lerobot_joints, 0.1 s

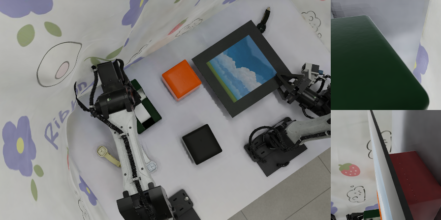R joints -85 101 32 -64 -74 -40, 172 -349 80, 94 26 -20, -21 1 -98, 45. L joints -16 109 94 -57 4 -106, 414 101 129, 27 -15 -95, 96 2 27, 38. Camera 210 83 977, 9 -6 -99, -56 -83 0
{"right_j1.pos": -85.2, "right_j2.pos": 100.8, "right_j3.pos": 32.0, "right_j4.pos": -64.0, "right_j5.pos": -73.9, "right_j6.pos": -40.0, "right_grip.pos": 48, "left_j1.pos": -15.5, "left_j2.pos": 109.3, "left_j3.pos": 94.1, "left_j4.pos": -57.0, "left_j5.pos": 4.4, "left_j6.pos": -106.1, "left_grip.pos": 40}

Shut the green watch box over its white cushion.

{"right_j1.pos": -85.2, "right_j2.pos": 100.8, "right_j3.pos": 32.0, "right_j4.pos": -64.0, "right_j5.pos": -73.9, "right_j6.pos": -40.0, "right_grip.pos": 47, "left_j1.pos": -15.5, "left_j2.pos": 109.4, "left_j3.pos": 96.2, "left_j4.pos": -54.6, "left_j5.pos": 3.3, "left_j6.pos": -104.6, "left_grip.pos": 30}
